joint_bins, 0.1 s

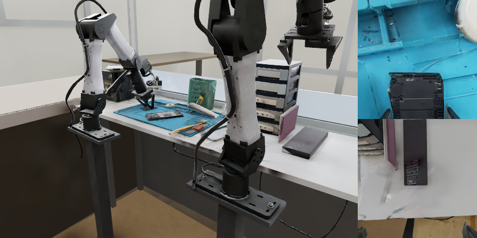R joints -13 78 99 -85 -5 -11, 273 -354 296, 44 0 -90, -1 -100 0, 92. L joints 13 97 50 -23 9 20, 347 365 17, 39 -7 -92, -15 -99 1, 48. Camera -494 -560 380, 71 62 -33, 65 -76 0

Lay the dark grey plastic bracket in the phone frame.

128 128 128 128 128 128 255 127 126 131 125 127 128 123
